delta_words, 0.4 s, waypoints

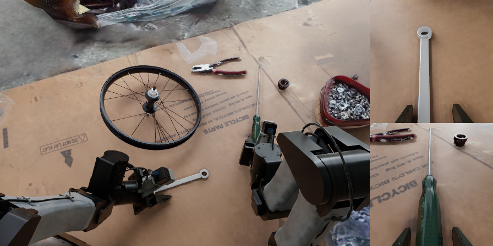R 229 675 330, 18 43 88, 98 -1 -19, 47. L -47 683 181, 76 61 22, 29 -2 -96, 45. Camera 697, 1 87 50, 100 -1 0

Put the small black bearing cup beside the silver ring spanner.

R right 2 up 39 away 9 tipaway 0 open 1 L left 3 up 21 away 8 tipaway 1 ccw 2 tipleft 1 open 1
